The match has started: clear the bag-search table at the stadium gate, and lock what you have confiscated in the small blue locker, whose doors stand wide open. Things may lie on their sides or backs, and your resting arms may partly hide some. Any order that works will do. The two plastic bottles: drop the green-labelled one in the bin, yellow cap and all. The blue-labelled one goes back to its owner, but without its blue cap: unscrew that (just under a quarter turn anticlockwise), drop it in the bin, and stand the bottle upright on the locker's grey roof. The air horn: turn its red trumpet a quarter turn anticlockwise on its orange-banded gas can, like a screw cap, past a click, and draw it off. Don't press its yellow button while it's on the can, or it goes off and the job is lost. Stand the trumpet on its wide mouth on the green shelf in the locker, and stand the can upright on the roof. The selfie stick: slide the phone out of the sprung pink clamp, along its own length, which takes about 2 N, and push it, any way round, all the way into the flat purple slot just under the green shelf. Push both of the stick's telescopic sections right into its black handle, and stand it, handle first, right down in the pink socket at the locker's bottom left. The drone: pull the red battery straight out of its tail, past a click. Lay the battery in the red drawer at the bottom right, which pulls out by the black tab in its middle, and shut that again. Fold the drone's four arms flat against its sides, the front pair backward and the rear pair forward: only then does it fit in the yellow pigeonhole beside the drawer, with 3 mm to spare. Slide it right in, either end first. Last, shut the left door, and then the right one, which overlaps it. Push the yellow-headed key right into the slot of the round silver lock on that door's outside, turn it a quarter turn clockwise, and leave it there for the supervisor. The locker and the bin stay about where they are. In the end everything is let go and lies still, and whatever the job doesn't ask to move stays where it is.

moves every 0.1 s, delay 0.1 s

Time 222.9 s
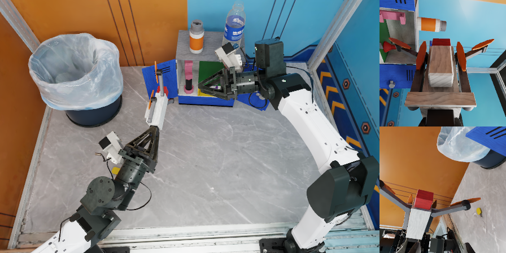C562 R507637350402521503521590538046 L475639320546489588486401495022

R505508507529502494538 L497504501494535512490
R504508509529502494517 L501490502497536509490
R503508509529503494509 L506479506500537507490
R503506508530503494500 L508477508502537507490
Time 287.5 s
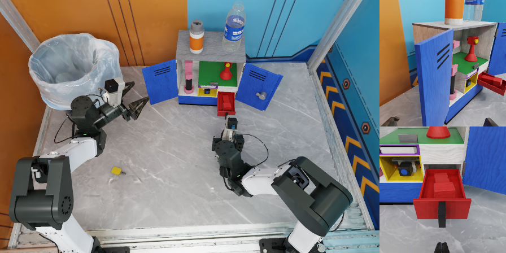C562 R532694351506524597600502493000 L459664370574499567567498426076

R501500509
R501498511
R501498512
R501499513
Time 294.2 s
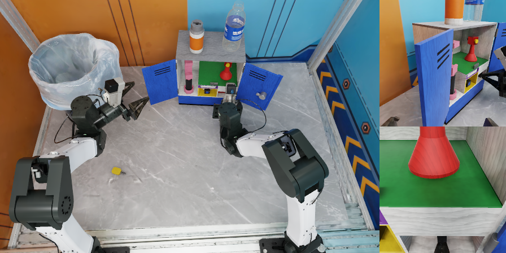C562 R534695383506525597600501494000 L459664370574499567567498426076

R500500500
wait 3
R499500485500499500500 L510500507
R497500471501497500500 L520499514
R495498458501496500500 L528499520
R498482455506492503540 L532498517
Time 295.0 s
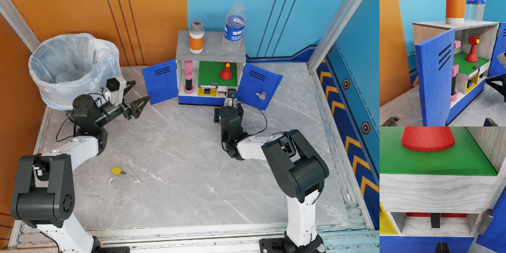C562 R536701378506530595600498494000 L461665372575499566566498425076

R501465458512488505540 L530498512
R506460465514486507540 L525498509501498500500
R510462468514484506537 L520497499501495500500
R514463469513483506530 L517497489501492500500
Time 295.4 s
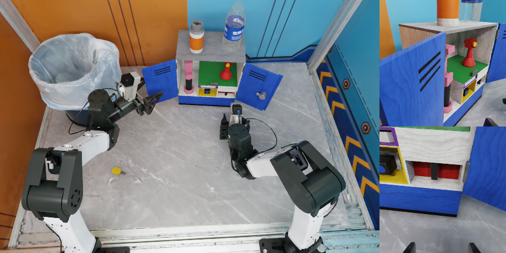C562 R538700364496530595600499505054 L471665375575499566566498425076

R513465469513483506513 L514497482501492500500
R515465471513481505500 L516493476502491500500
R517467473514479505500 L517482475505490499500
R519470474513479504500 L517478477507490499500
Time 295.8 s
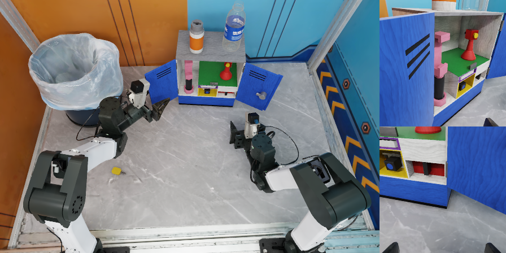C562 R548696355482525595598502518075 L476670371570504571571495430076

R520472477513478504500 L519478479507489499500
R519472478513476503500 L520478483507488498500
R517474479513476502500 L519478484507488498500
R517475487512475501500 L522478486507488498500
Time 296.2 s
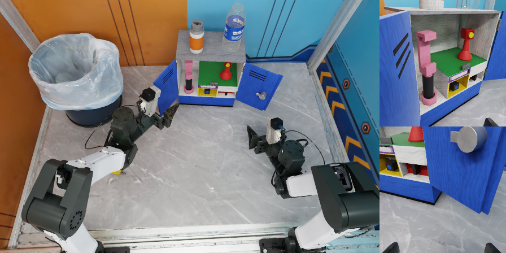C562 R562693350469519593595506530075 L483670365563505578578496437076

R516476495512473501500 L523478489507487498500
R513479500511474501500 L520479491507488497500
R505485513510474501500 L521478495507488497500
R496490521508473500500 L521478499506487497500
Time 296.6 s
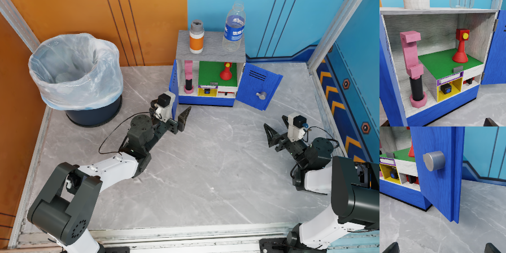C562 R574688352454510588589505546075 L492670362555505583584498445076

R494491525507475500500 L522479502506488497500
R493493513505483500500 L529481508505487497500
R493499500501490501500 L532487512504486498500
R491503492498493501500 L534490518503484498500
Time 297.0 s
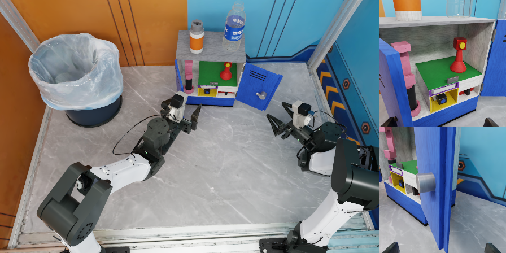C562 R575685361438503578578500562075 L501666362546502589589499454077

R493503494498496501500 L533492521502483499500
R495503495498497501500 L529493525502486499500
R496503496 L524494527501489499500
R497503497 L514495520501493500500
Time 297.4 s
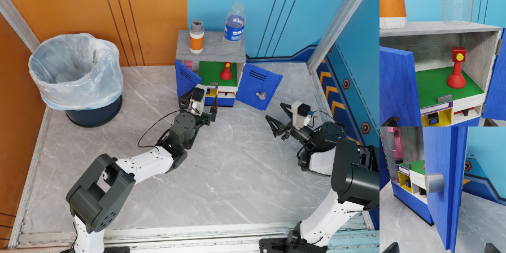C562 R574685360435503576576500565075 L513665369535500594594499465077

R498503497 L509496519500495500500
R498503498 L507497518500497500500
R499502498 L508497519
L507497514
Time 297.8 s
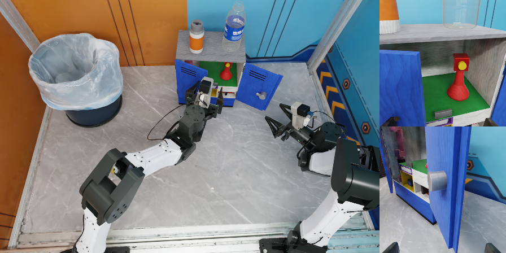C562 R573686360434503575575501566075 L516665376531500595595499469077

L505498512
L504497512
L504498512
L503498511
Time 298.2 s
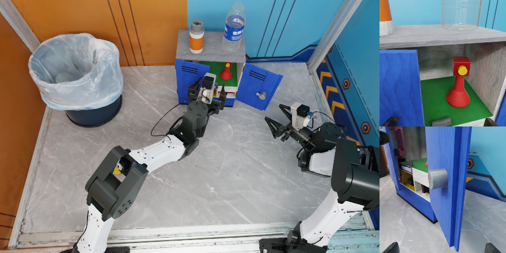C562 R573686359434504575575502566075 L518665379530500595595499470077

L502498511
L502498512
L502498511
L501498508
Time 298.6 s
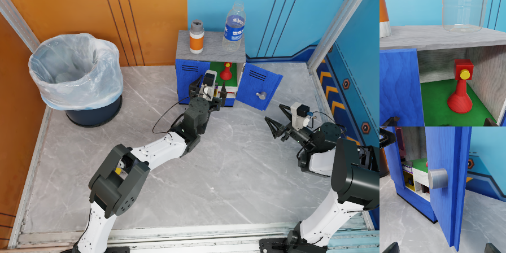C562 R573686359434504575575502566075 L519665382530500596596499470077

L501498505
L501498504
L501497503
L501497503
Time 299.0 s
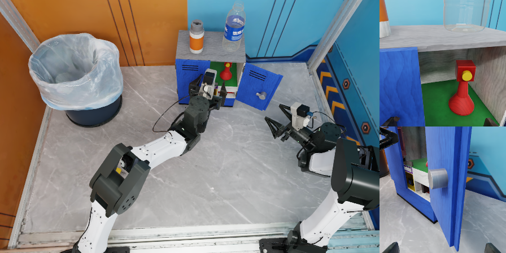C562 R573686359434504575575502566075 L518665383529500596596499471077

L501497503
L501497502
L501497502
R492499509 L499498487500502501500
R483500519 L496499473500503503500
R478500527 L494501459499504504500
R473502527 L484494456498507508500
